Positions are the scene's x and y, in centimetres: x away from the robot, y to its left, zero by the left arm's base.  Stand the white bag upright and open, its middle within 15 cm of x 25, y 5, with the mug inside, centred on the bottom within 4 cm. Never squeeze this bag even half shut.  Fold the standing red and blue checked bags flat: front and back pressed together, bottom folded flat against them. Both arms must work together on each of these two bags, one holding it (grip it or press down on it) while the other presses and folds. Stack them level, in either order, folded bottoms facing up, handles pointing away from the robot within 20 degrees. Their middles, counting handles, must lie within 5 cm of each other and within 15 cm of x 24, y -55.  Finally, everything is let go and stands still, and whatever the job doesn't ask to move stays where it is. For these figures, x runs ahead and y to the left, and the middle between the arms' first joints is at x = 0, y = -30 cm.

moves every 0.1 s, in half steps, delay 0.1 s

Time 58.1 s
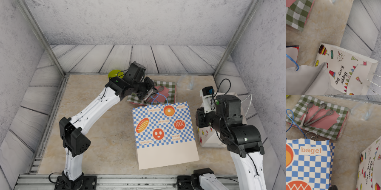C555 R561651336485568572598500521000 L521665372571563532556422528003

L502506500
L500510502
L500510502
L500508502
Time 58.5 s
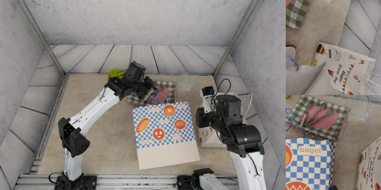C555 R561651336485568572598500521000 L521665371572562532555421528003

L500506502
L500506502
L505532514492498501498
L508558527484496503498
L511580537478494504498
L514602547476494504498
L509606559476492502498
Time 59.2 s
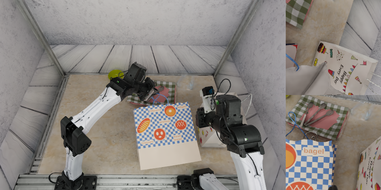C555 R561651336485568572598500521000 L522670372572564529555423532003

L506598553478494498498
L504596545478496498498
L505596535476498498498
L504604528474498500498
